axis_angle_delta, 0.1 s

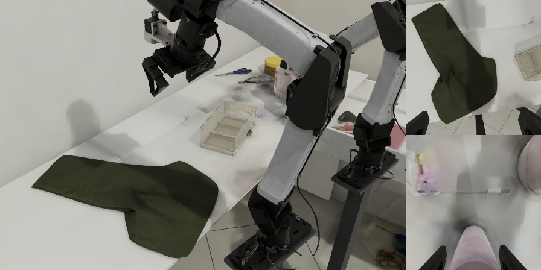R 320 -286 65, 49 0 -87, 0 -100 0, 57. L 275 246 319, 47 0 -88, 1 -100 0, 95. Camera -328 689 687, 62 -55 -56, -66 -75 0

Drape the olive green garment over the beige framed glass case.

right position: -0.1 0.0 0.3; rotation: -0.56 -0.79 -0.24 0.3; gripper: 5.8
left position: 0.0 0.0 0.0; gripper: 9.0
